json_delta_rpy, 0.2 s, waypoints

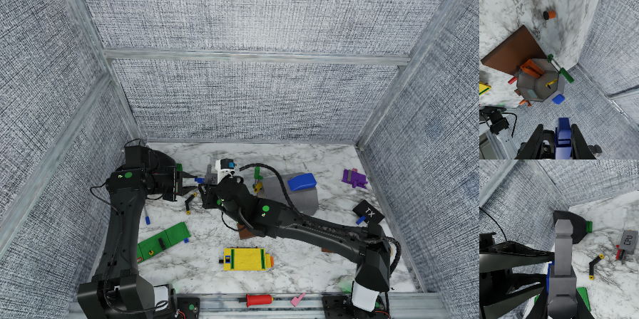R 294 187 286, 67 64 -38, 35 -72 -60, 22. L 314 223 281, 42 -71 -56, 79 -1 61, 28. Camera -92 98 900, 63 -3 -78, -1 -100 3

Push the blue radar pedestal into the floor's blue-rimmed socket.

{"right": {"position": {"x": -4.7, "y": 0.0, "z": -4.5}, "rotation": {"roll": -1.9, "pitch": -0.1, "yaw": 1.3}, "grip": 0.00}, "left": {"position": {"x": -14.2, "y": 21.9, "z": 12.7}, "rotation": {"roll": 0.6, "pitch": 1.8, "yaw": 0.5}}}
